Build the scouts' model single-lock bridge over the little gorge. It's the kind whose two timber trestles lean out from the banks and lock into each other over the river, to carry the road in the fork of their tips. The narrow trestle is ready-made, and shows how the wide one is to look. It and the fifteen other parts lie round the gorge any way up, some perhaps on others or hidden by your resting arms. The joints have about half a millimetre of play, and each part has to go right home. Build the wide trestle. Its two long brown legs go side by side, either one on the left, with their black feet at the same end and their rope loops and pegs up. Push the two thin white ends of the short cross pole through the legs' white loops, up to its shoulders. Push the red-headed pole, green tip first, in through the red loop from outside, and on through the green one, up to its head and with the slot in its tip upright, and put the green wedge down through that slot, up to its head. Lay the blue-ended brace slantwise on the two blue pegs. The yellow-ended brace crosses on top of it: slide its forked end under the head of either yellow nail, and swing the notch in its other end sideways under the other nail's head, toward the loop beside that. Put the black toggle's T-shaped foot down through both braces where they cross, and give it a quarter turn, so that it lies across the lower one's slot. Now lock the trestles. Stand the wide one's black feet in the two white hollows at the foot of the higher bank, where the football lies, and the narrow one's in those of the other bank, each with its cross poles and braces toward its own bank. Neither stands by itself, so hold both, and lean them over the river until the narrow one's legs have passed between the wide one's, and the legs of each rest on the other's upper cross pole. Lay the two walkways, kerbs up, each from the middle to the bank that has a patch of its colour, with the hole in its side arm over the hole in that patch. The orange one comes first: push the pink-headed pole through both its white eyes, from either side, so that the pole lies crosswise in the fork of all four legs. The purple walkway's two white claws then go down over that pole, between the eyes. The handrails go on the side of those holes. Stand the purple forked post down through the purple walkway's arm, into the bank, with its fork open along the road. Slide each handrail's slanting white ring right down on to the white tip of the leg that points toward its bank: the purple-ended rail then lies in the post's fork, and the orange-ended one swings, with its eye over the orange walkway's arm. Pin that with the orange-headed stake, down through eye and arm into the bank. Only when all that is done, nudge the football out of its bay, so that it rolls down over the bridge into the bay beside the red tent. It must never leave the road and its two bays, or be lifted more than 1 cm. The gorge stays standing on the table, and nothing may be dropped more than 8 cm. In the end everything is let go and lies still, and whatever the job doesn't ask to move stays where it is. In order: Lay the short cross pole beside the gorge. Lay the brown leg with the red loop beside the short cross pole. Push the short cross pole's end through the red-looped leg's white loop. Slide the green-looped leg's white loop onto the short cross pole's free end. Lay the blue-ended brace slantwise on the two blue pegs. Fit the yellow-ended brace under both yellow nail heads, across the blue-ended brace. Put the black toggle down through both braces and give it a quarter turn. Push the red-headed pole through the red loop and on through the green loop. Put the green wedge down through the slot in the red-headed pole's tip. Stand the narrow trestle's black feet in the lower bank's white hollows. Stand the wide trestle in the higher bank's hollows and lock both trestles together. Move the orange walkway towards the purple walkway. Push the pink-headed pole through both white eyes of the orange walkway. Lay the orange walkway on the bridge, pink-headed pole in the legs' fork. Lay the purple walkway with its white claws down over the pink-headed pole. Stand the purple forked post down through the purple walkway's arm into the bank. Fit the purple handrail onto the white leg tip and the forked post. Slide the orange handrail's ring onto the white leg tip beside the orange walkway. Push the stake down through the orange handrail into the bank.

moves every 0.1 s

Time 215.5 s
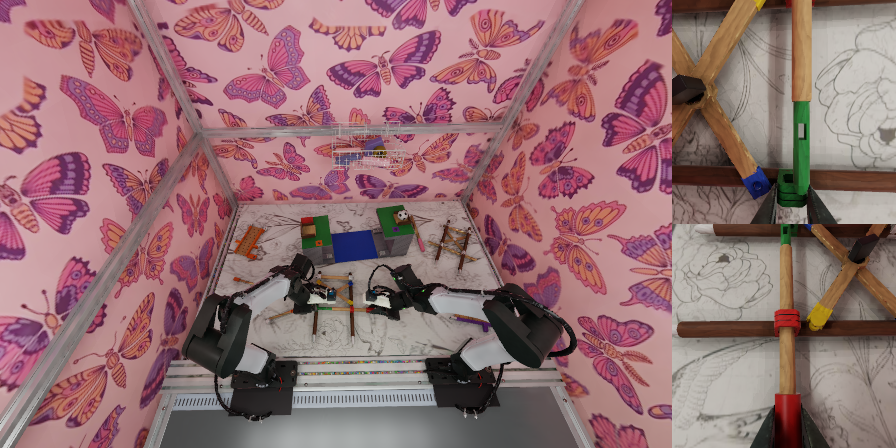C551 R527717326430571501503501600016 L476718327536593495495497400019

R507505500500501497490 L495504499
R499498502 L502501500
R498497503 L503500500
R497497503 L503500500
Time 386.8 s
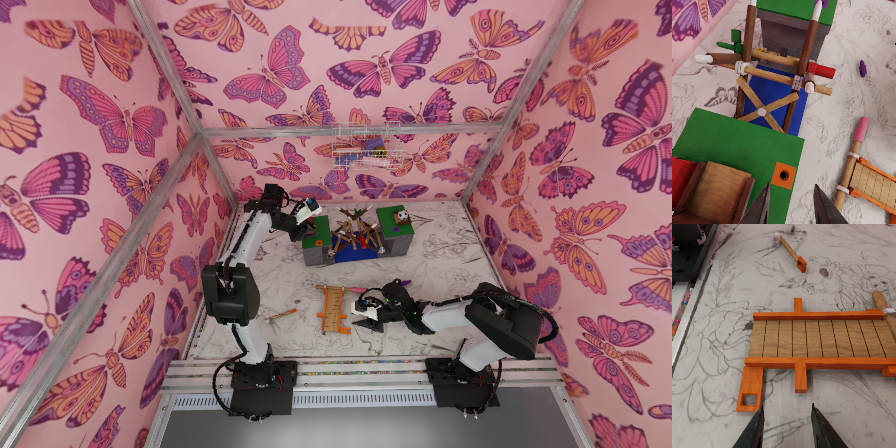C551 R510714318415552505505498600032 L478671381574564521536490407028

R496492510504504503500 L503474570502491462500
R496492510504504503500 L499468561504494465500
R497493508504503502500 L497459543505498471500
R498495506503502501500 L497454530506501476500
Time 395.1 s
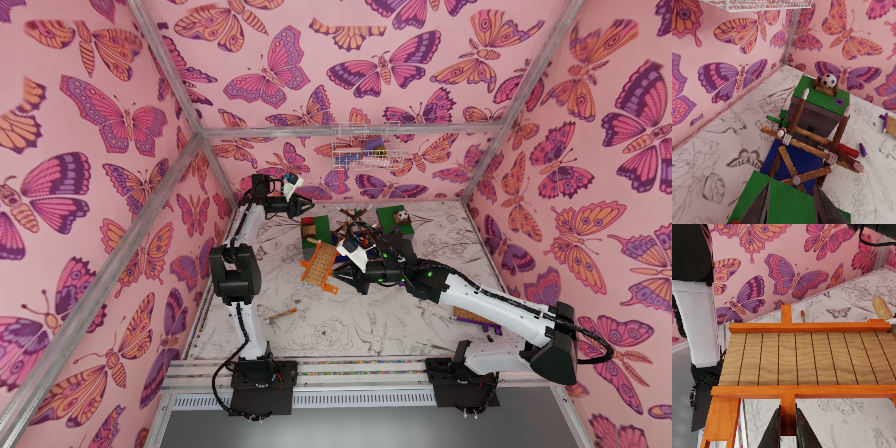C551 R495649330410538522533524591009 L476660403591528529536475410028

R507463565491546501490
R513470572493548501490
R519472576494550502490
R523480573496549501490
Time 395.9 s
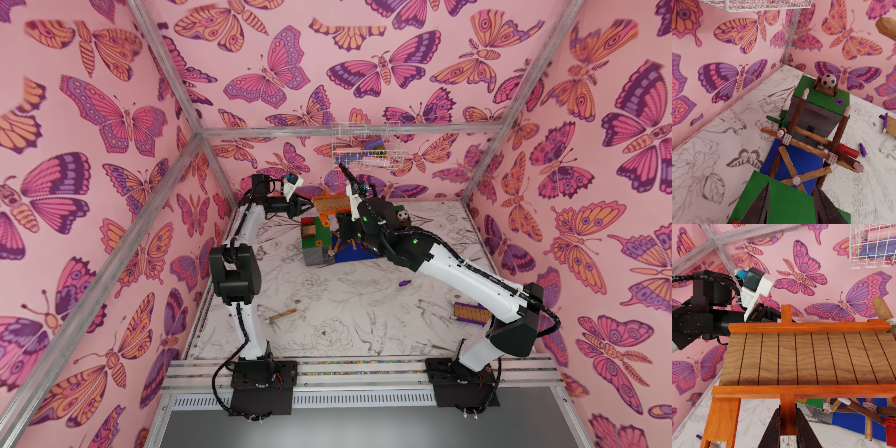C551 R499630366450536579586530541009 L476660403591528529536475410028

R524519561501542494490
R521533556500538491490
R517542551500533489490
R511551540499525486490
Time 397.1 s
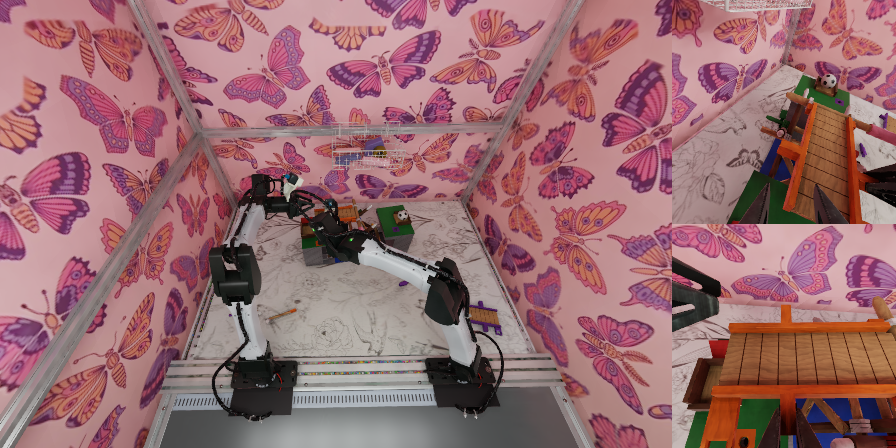C551 R490668385488550586599501513009 L476660403591528529536475410028

R496536501501500494490
R501533502501502495490
R501531503501502496490
R502526504501503497490
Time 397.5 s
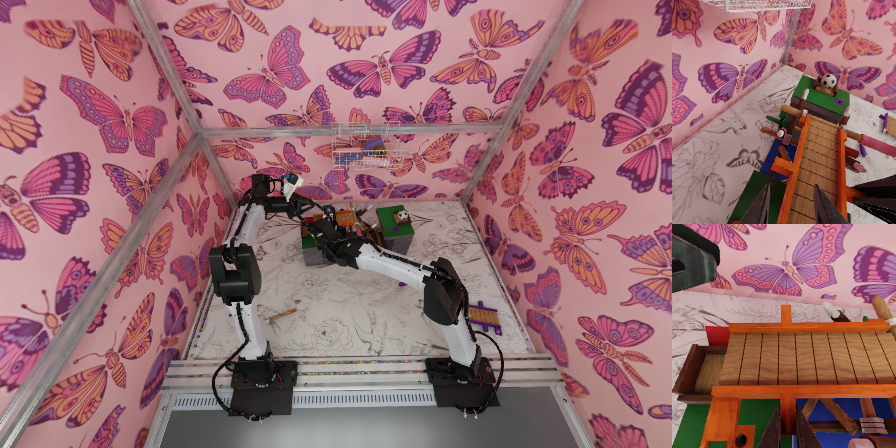C551 R490673385488550586599499515009 L476660403591528529536475410028

R502525504501503497490
R503522504501503497490
R504521503501503496490
R504520503500503496490
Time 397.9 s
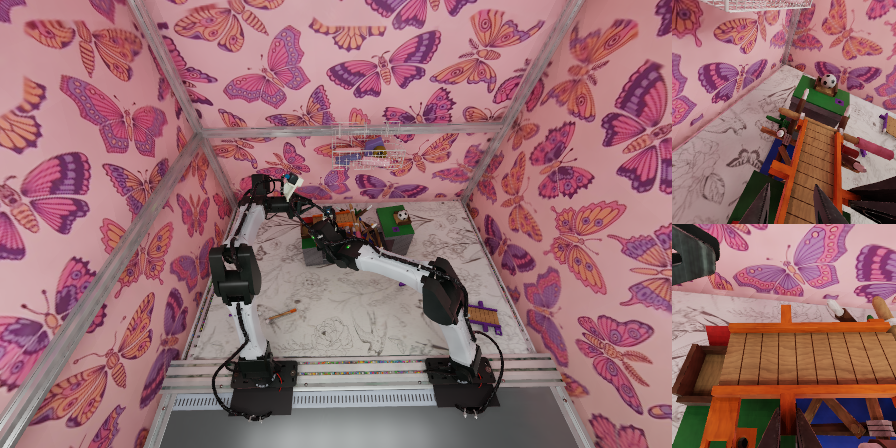C551 R489674385487549586599500515010 L476660403591528529536475410028

R505519503500503496490
R505519503500503495490
R505519502500503495490
R505517502500503495490
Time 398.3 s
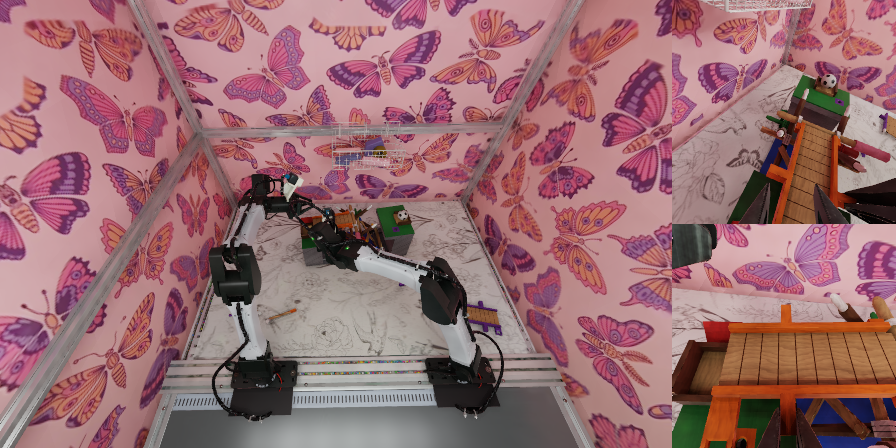C551 R489677385488549586599499515010 L476660403591528529536475410028

R505511502500503496490
R505502502501503498490
R504497501
R502496500
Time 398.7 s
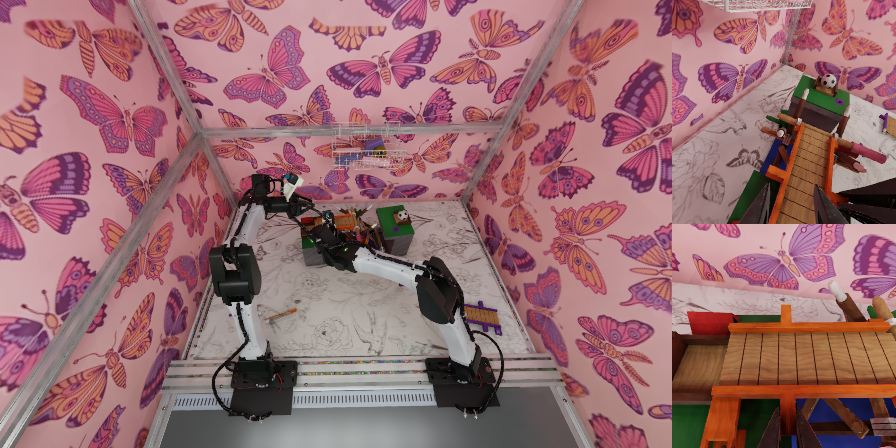C551 R490680385491549586599496513010 L476660403591528529536475410028

R501496500
R500497500
R500497500
R500497500
R500498500
R500497499
R499497499
R500498500
R500498500
R499497500
R499497499
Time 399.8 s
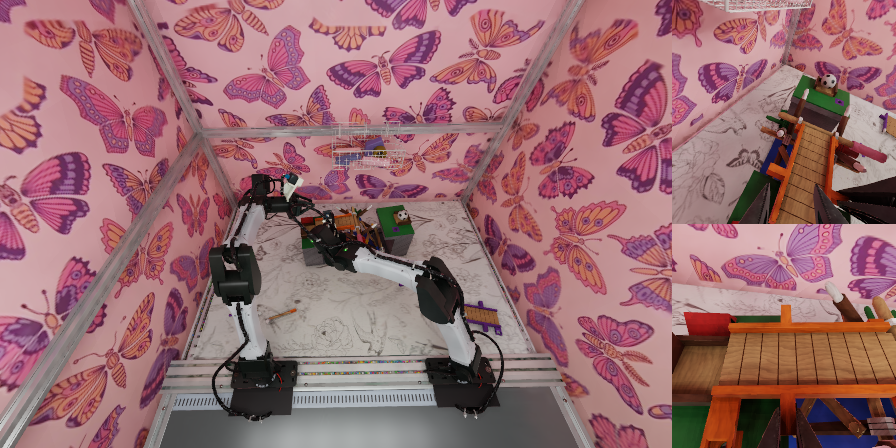C551 R490680385492549587599495512010 L476660403591528529536475410028

R497499499
R495500499500500499490
R496503499
R497506499499501499490
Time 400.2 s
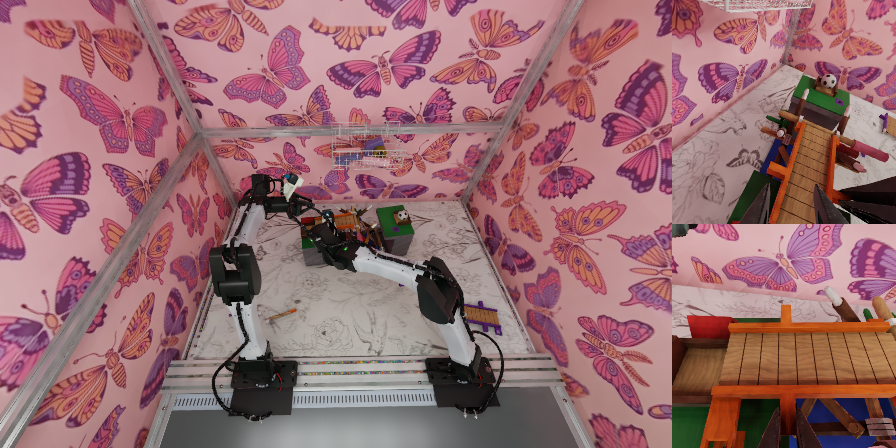C551 R490679385492549587599495512010 L476660403591528529536475410028

R499513498
R499516498
R499515499
R499515499
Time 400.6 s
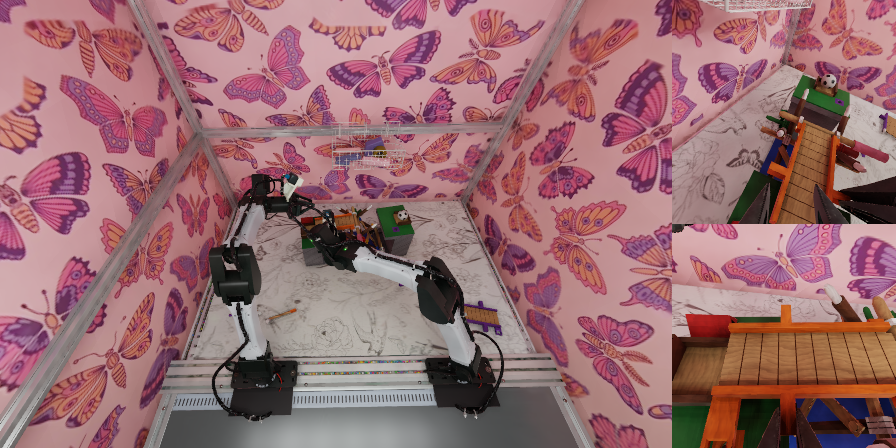C551 R490679385492550587599495512010 L476660403591528529536475410028

R499515499
R499514499
R499515499
R499514499
R499510498
R499504499
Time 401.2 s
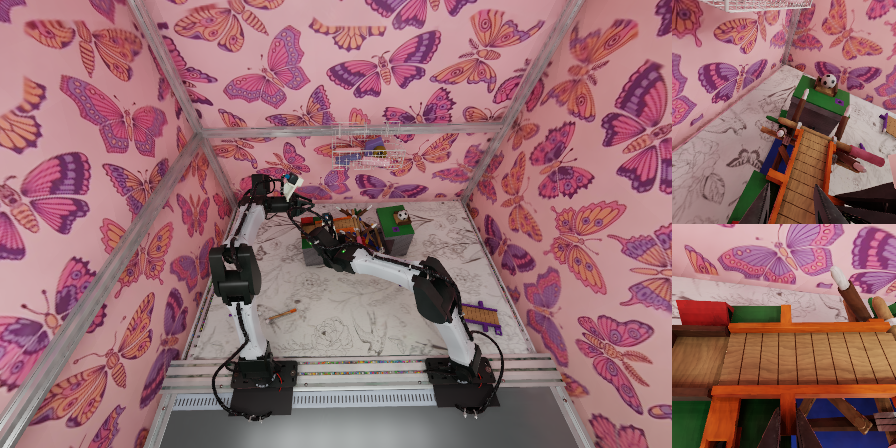C551 R490683385493551586599493512010 L476660403591528529536475410028

hold
R500497501
R500498501
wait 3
R500502500
R500504499
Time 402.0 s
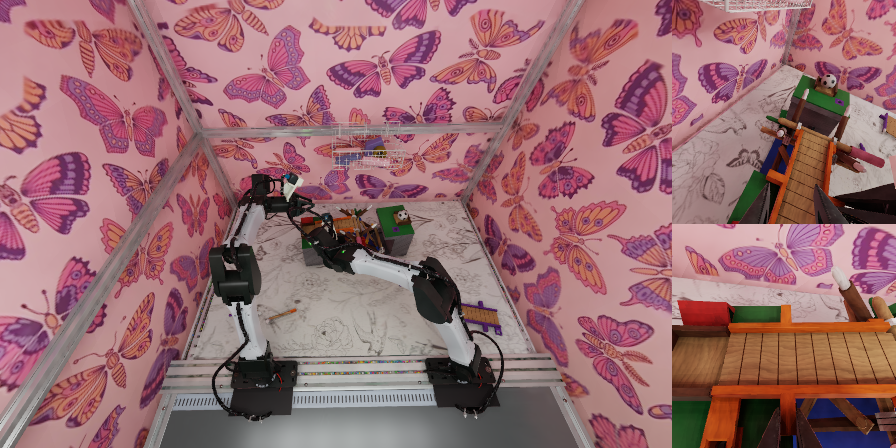C551 R490683385493550586599494511010 L476660403591528529536475410028

R500505499500500499490
R500506499
R500506500
R499506499
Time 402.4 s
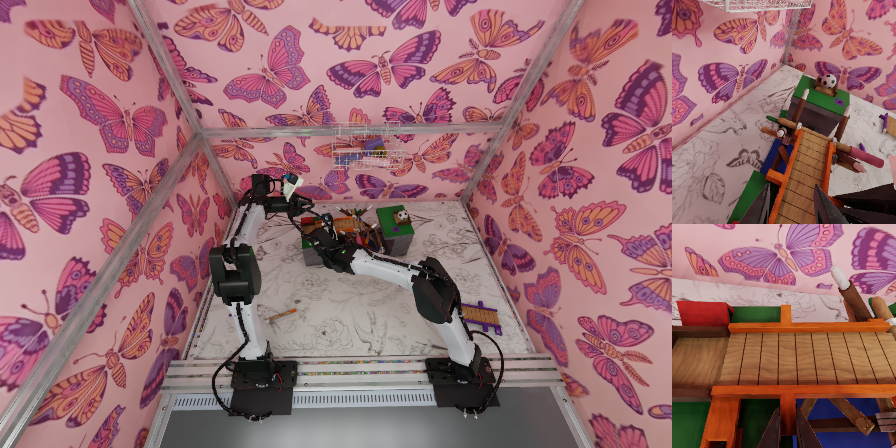C551 R490683385493550586599494511010 L476660403591528529536475410028

R499506499
R500506499
R500505499
R500505499
R500505499
R500503499
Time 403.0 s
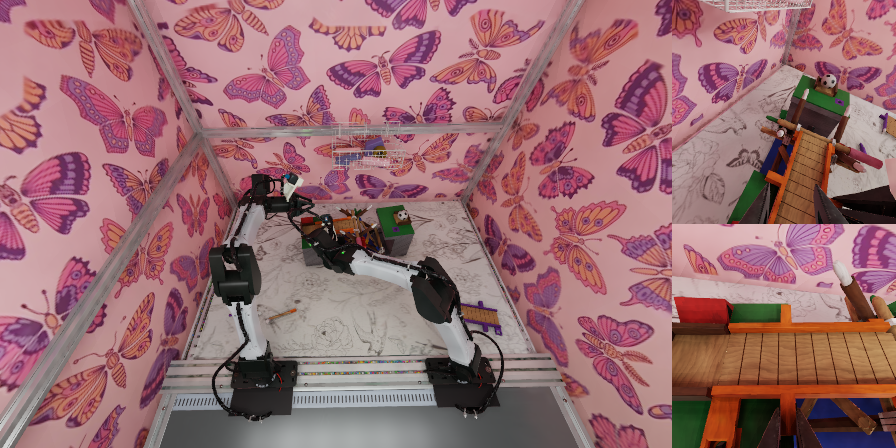C551 R490685385494550586599494511009 L476660403591528529536475410028

hold
hold
hold
R500501500500500500514
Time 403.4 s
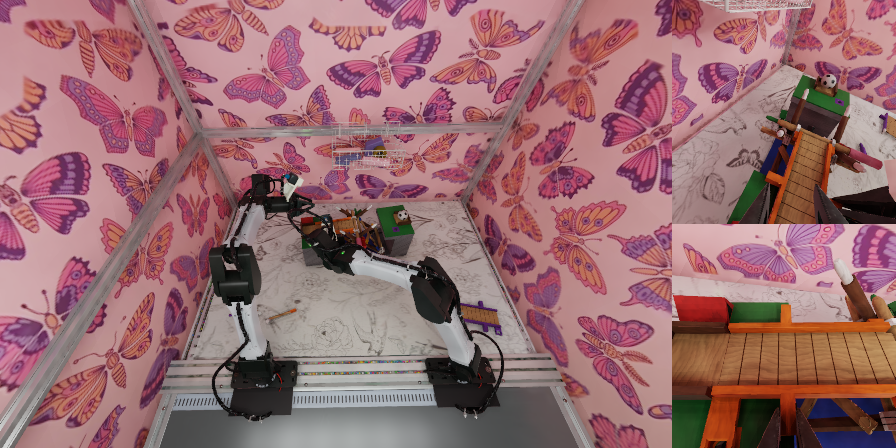C551 R490685385494550586599493511010 L476660403591528529536475410028

R500501500500500500511
R500500500500500500510
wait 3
R501496495500500501500
R501490491
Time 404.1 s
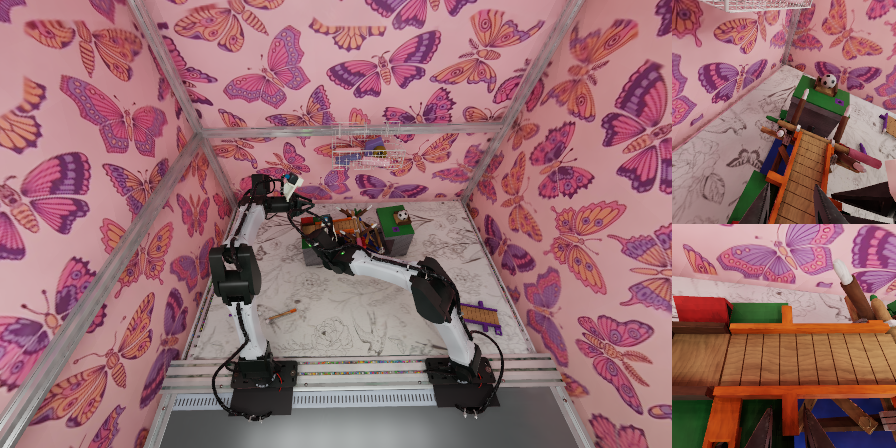C551 R490685385494550586599493511020 L476660403591528529536475410028

R502488487
R502483487
R505481488
R505480489
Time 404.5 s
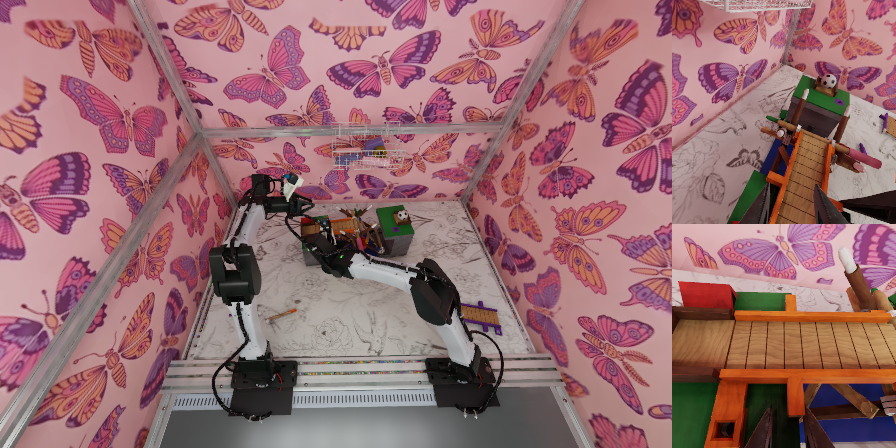C551 R489686382494550586599491511020 L476660403591528529536475410028

R505480488
R504479488
R504479487501500503500
R505479489
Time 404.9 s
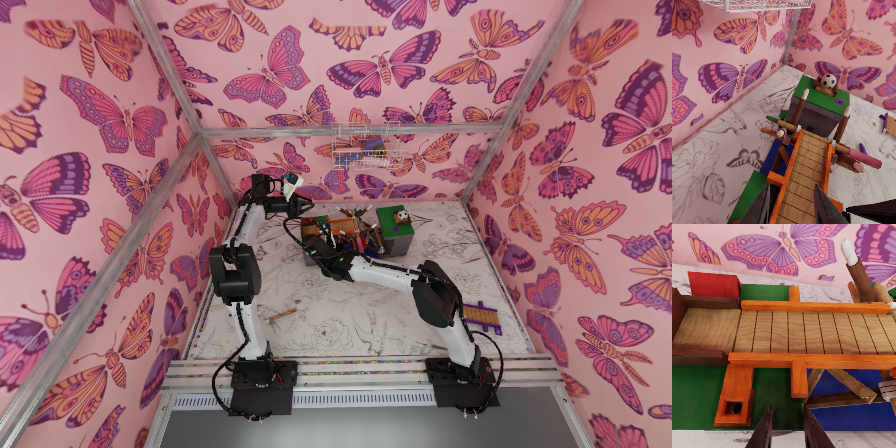C551 R489686378494551586599491513020 L476660403591528529536475410028

R506479493501501503500
R506479496501502503500
R506479498501502503500
R505478499501502504500
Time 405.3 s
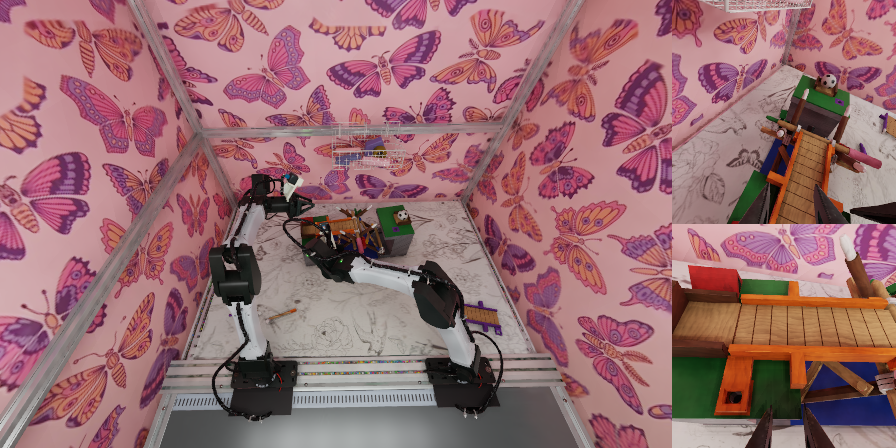C551 R489686377494551586599490512020 L476660403591528529536475410028

R504478499502501504500
R504478499502501504500
R503479500502501504500
R502484500501501503500
